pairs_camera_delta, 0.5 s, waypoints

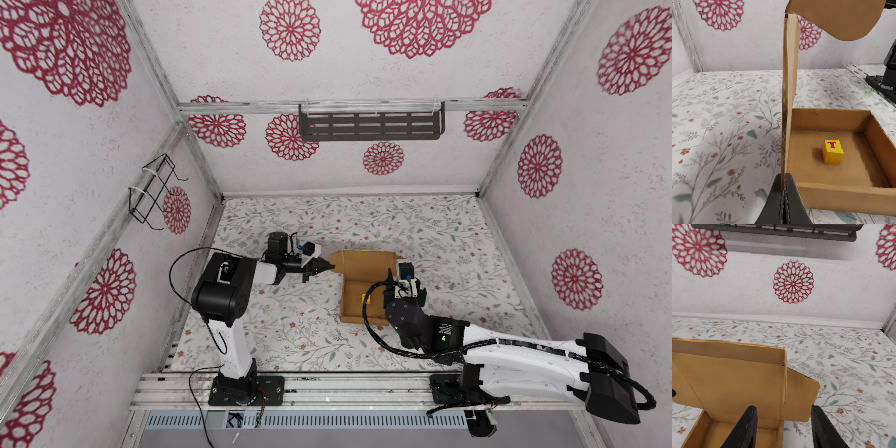R 165 129 741, -1 -66 76, 100 -7 -5, 39. L -16 136 898, 99 7 10, 1 80 -60, 2. Camera 891, -2 -63 -78

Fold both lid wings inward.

R: position x=+1 y=-2 z=-2 rotation rx=+0.4 ry=-0.2 rz=+1.2 grip=+1 | L: position x=+0 y=+0 z=+0 rotation rx=+0.0 ry=-0.1 rz=+0.0 grip=-2
